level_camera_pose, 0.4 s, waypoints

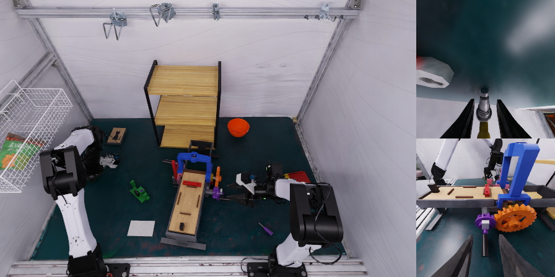R 89 781 402, -95 28 13, 14 2 99, 44. L -524 846 512, -34 91 -25, 57 -1 -82, 38. Camera 873, 0 75 66, 100 0 0
R522695351405528513514502599044 L369712378466591475557499418038

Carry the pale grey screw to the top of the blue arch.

R522695351405528513514502599046 L368714378465591476555500417038
